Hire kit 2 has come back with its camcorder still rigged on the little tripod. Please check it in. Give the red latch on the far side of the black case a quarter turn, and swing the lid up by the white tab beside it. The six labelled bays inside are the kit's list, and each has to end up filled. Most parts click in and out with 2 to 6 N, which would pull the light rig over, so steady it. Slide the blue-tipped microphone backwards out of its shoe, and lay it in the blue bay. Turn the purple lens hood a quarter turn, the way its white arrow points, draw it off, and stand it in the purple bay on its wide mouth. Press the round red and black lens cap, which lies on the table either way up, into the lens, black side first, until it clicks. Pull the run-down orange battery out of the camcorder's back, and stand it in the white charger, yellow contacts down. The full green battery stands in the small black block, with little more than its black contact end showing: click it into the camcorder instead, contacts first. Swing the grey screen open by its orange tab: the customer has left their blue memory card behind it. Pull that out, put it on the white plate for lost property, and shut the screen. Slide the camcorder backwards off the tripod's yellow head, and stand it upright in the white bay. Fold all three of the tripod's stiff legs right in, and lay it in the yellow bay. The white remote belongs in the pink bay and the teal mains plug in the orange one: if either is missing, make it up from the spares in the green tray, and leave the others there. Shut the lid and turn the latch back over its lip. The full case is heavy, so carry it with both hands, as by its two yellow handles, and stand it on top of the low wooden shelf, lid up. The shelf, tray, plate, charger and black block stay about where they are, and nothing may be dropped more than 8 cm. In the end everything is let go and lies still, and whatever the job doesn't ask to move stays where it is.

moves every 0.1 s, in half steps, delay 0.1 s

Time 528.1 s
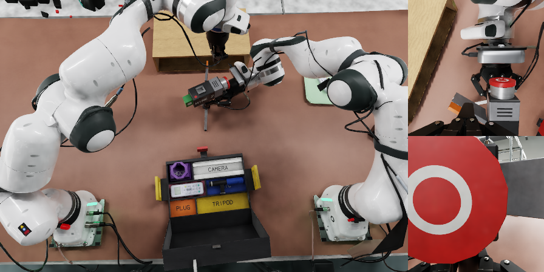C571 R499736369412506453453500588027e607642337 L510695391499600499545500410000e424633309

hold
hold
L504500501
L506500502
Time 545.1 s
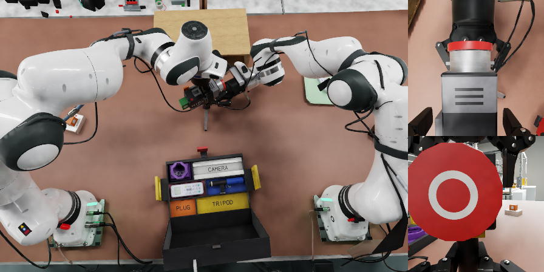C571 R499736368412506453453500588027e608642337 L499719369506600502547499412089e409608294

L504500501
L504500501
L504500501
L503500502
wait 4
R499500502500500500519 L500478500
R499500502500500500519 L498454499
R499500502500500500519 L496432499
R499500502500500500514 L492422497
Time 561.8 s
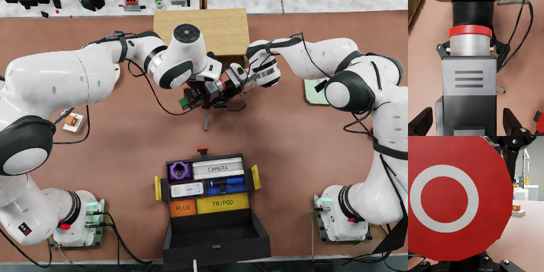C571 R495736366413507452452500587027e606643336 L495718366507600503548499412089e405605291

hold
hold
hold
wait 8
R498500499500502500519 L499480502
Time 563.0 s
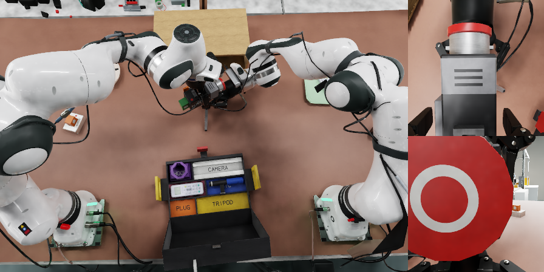C571 R495736366413507452452500587027e606643336 L495718366507600503548499412089e405605291

R498500499500502500519 L497456500
R498500499500502500519 L496434499
R497498498500500500514 L494418498
R496488495 L492416497
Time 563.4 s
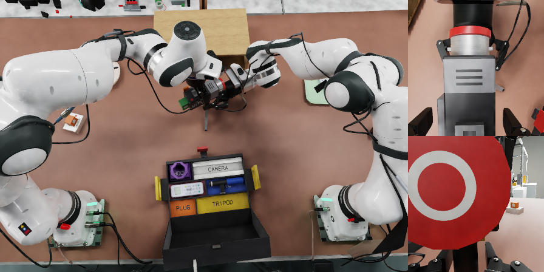C571 R495738367412508453453501588045e606643336 L495715366507600502548499412089e405605291

R495486496 L491426496
R497486498 L491440496
R498486499 L492454497
R500486500 L494462498
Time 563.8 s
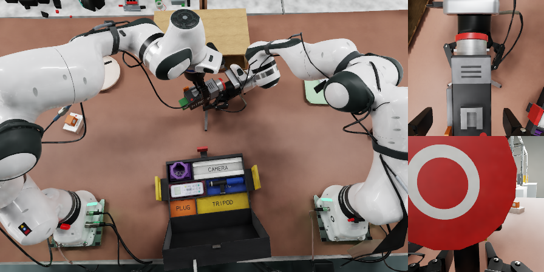C571 R495738366412508453452501588045e605643336 L494706366507600503547499412089e403603288

R500486500 L494466498
R500490500 L496466499
R500494500 L494466498
L494464498
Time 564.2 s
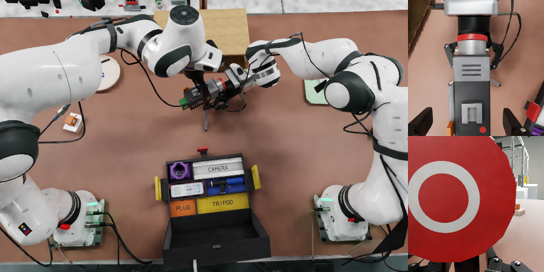C571 R495736366413508452452500588045e605642336 L494703366507600502547499412089e402602288

L494470498
L494474498
L496480499
L496484499
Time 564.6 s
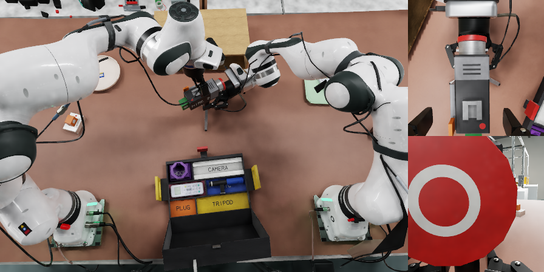C571 R495736366413507452452500588045e605642336 L494701366507600503547499412089e401602287

L496484499
L496484499
L496486499
L496488499
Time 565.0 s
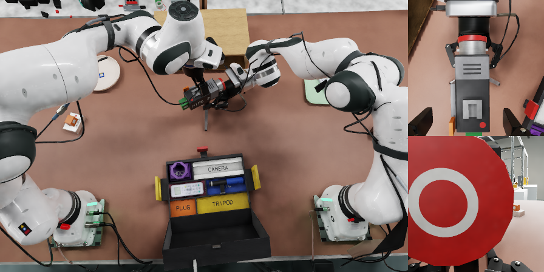C571 R495736366412507452452500588045e606642336 L493699366507600503547499412089e401602287

L497494498
hold
hold
L500504500
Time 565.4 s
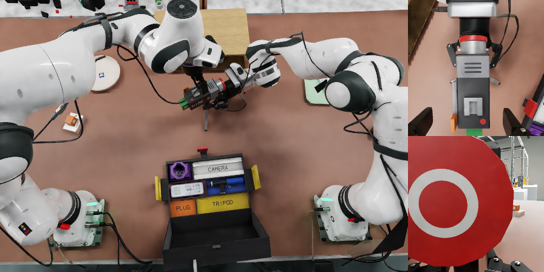C571 R495736366412507452452500588045e606642336 L493698366507600503548499412089e400601286

L500504500
L500504500
L500504500
L500504500
L500504500
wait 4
R500498500
R499496502502498501500
R499496502
R499496502
R498498503
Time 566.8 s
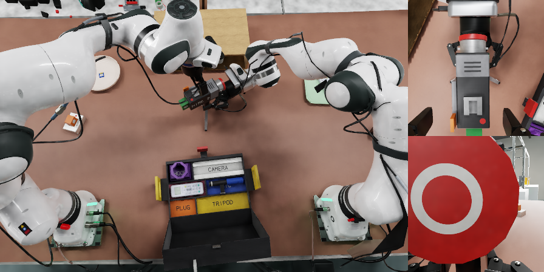C571 R495736365413507452451500587045e606643336 L493698365507600503548499412089e400601286

R499498504
hold
hold
R499500502500500500460
R500502500500500500460
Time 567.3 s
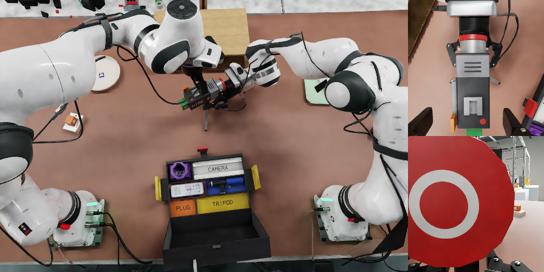C571 R495736366413507451451500587045e606643336 L493698366507600503548499412089e400601286

R498502499500500500460
R498502499500500500472
R500502500500500500474
R500502500500500500474
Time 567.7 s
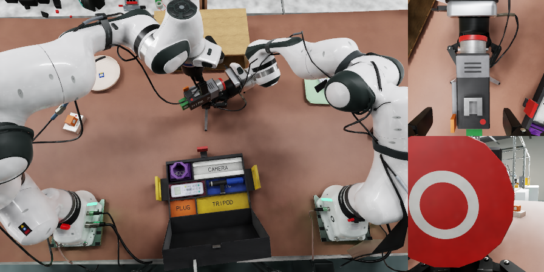C571 R495736366413507451451499587027e606643336 L493698366507600503548499412089e400601286

R500502500500500500474
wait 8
L506520502
L512540504502496501500
R500500500 L512556504
L512564504
L510564503
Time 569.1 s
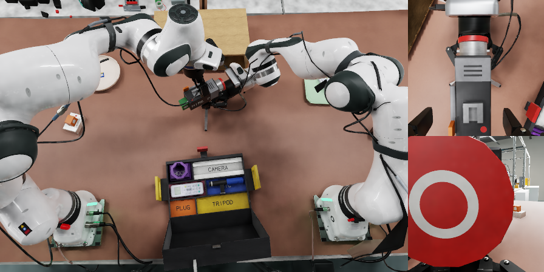C571 R495736366413507451451499587027e606643336 L494703366507600503548499412089e402602288

L509560501
L507554500
L506550499
L504542498
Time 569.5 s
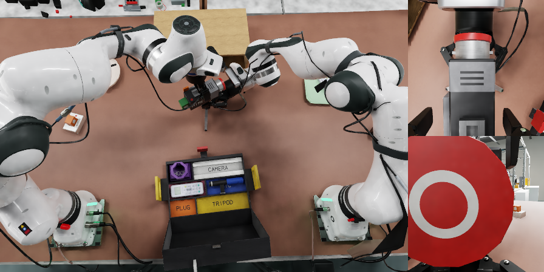C571 R495736366413507451451499587027e606643336 L495713367507600502548498412089e405605291

L504538498
L502524497
L501512498
hold
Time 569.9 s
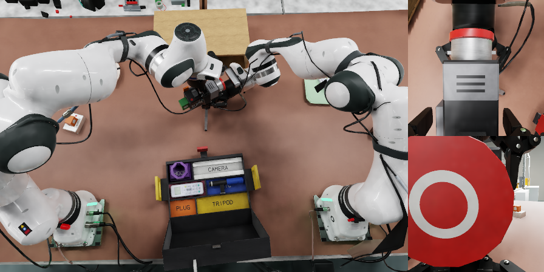C571 R495736366413507451451499587027e606643336 L496719367508600502548498413089e406606292

L501496498
L501496498
L501496498
L501496498503498502460
L498496499503500502460
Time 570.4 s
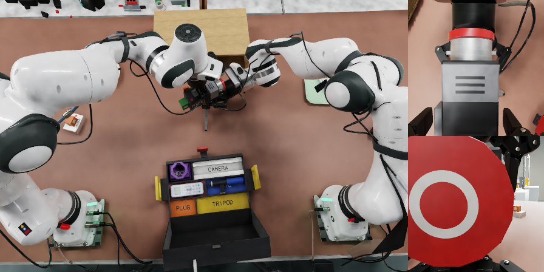C571 R495736366413507451451499587027e606643336 L496719367508600502549498413088e407607292

L497496500503500502460
L496496502502500501460
L498498499502500501460
L498498499500500500460
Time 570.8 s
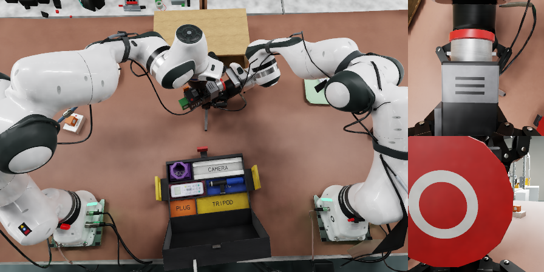C571 R495735366413507451451499587027e606643336 L496719367507600503549499413066e407607292

L498498499500500500460
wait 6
L494498495496500505490
L490498493496500509490
L479498488493500513490
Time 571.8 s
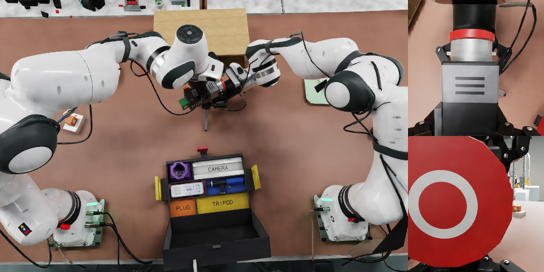C571 R495735366413507451451499587027e606643336 L496719367507600503549500413066e407607292

L472498485491500516490
L465498480491500516490
L459498478492502514490
L456498476493502513490
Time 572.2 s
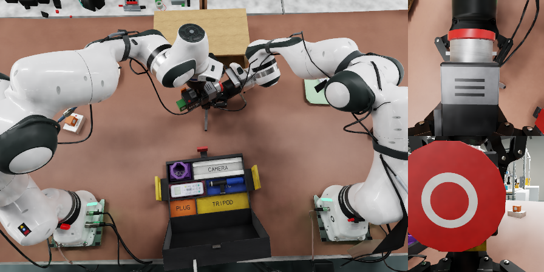C571 R495735366413507451451499587027e606643336 L493719365502600500550499413066e407606292

L454498474495502511490
L454498474496502509490
L456496476497502508490
L458496477498502506490
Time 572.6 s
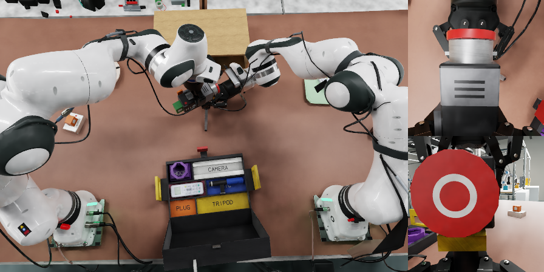C571 R495736366413507451451499587027e606643336 L489719363499600498550499413066e406606291

L460496481498502506490
L463496483
L466494485
L469492488
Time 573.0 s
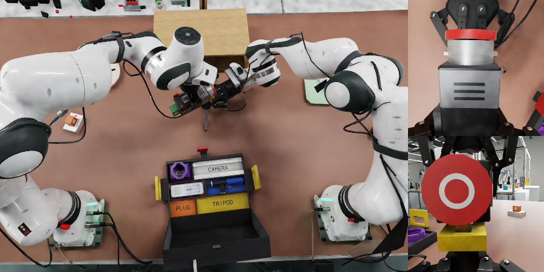C571 R495736366413507451451499587027e606643336 L486720360497600497550499413066e404604290

L474492491
L481490496
L486490499
L490488503
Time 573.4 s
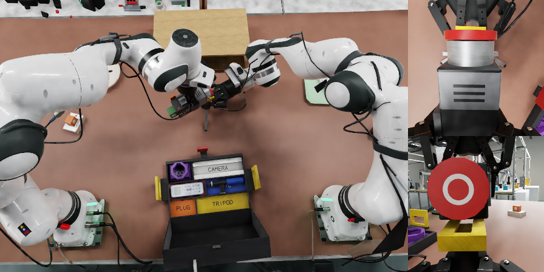C571 R495736366413507451451499587027e606643336 L483720359496600497550499413066e403603289

L492488504
L492488504
L495488504
L495488504
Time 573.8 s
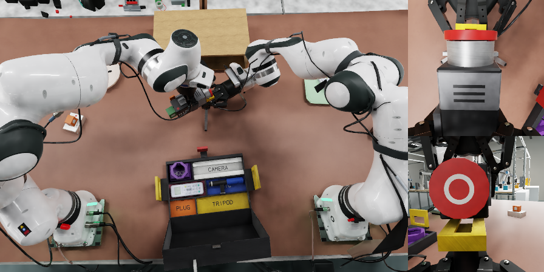C571 R495736366413507451451499587027e606643336 L482720359495600497550500413066e403603288

L499488504
L502490504
L502494504
hold
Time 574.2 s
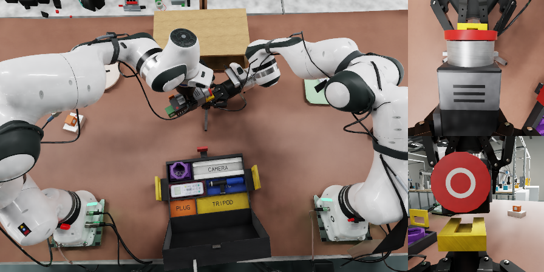C571 R495736366413507451451499587027e606643336 L482719359496600498549500413066e402602288

hold
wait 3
L504502498
hold
hold
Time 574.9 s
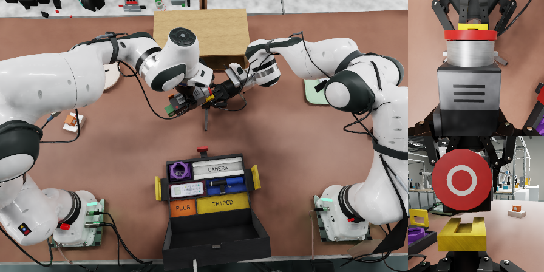C571 R495736366413507451451499587027e606643336 L482719359496600498549500413066e402602288

hold
hold
hold
R500500500500500500514
R500500500500500500514
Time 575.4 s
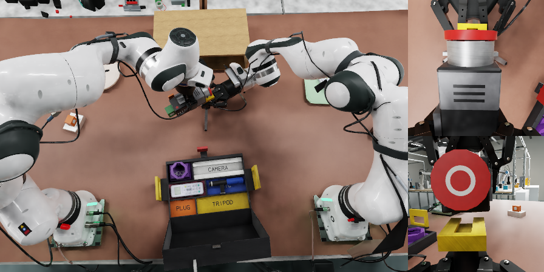C571 R495736366413507451451499587027e606643336 L482719359496600498549500413066e402602288

R500500500500500500514
R501496498500500500509
R500490493
R500490493
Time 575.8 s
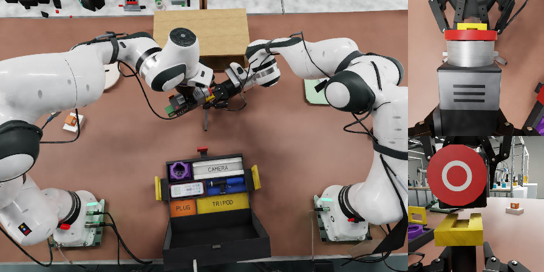C571 R495737367413509452452499588040e606643336 L482719359496600498549500413066e402602288

R500490493
R500490493
R500490493
R500492493
R501494496
R507496500
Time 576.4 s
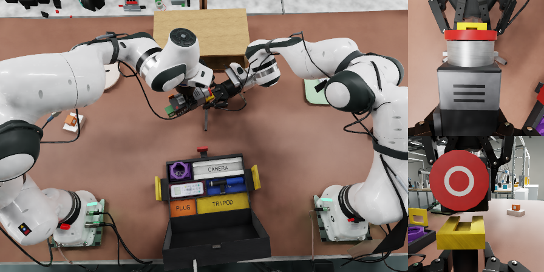C571 R495736366413508452451499587040e606643336 L482719359496600498549500413066e402602288

R514498505
R517500507
R523502509
R526502511
